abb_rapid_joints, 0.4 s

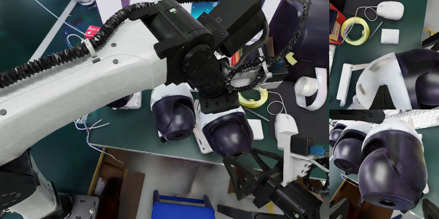R joints 63 15 15 -27 22 42, 152 -146 151, 70 57 -42, 37 -80 -48, 94. L joints -53 114 111 -58 12 29, 269 -105 201, 12 -51 -85, -99 -11 -7, 0. Camera 67 3 554, 43 8 -90, 9 -99 -5
T_ROB_R: MoveAbsJ [63.1,14.9,14.6,-26.8,21.6,42.3], vmax, fine, tool0;
T_ROB_R: g_MoveTo 93.6;
T_ROB_L: MoveAbsJ [-52.7,113.9,111.2,-57.7,12.5,28.5], vmax, fine, tool0;
T_ROB_L: g_MoveTo 0.0;

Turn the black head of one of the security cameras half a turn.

T_ROB_R: MoveAbsJ [62.0,21.4,14.5,-22.2,22.0,41.5], vmax, fine, tool0;
T_ROB_R: g_MoveTo 94.0;
T_ROB_L: MoveAbsJ [-52.5,114.3,109.1,-61.4,12.4,28.1], vmax, fine, tool0;
